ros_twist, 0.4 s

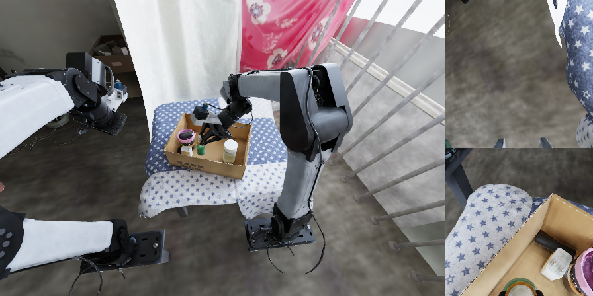R 286 -5 151, -27 75 -61, 94 35 1, 20. L 329 281 192, 43 28 -86, -23 -89 -40, 27. Camera -65 -17 580, 59 -10 -80, -11 -99 4

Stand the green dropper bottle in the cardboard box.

right_twist: {linear: {x: -0.021, y: 0.019, z: -0.096}, angular: {x: -0.01, y: 0.00, z: 0.02}}
right_gripper: {position: 0.009}
left_twist: {linear: {x: 0.000, y: 0.000, z: 0.000}, angular: {x: 0.00, y: 0.00, z: 0.00}}
left_gripper: {position: 0.027}
